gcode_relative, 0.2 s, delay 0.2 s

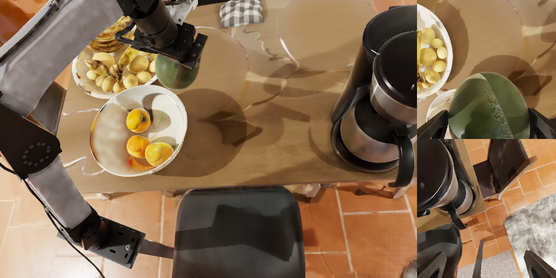R 282 -354 324, 49 0 -87, 2 -100 1, 92. L 393 207 223, 29 9 -95, -8 -99 -12, 91. Camera 45 -75 689, 35 29 -89, 33 -93 -17

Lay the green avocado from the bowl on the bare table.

T2 G91 G1 X10.2 Y-11.8 Z-20.0 A1.4 B1.8 C-4.1 S78.6
